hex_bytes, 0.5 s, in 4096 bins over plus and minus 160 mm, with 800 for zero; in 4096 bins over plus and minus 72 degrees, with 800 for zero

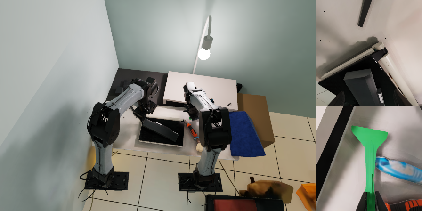R 202 890 461, 24 97 7, 36 -2 -93, 13. L -69 848 439, 7 99 -10, 63 4 77, 69. Camera 931, -1 86 52, 100 1 0

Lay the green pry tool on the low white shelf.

C276DB5EB873801643FFFD7B781851761970AB143A
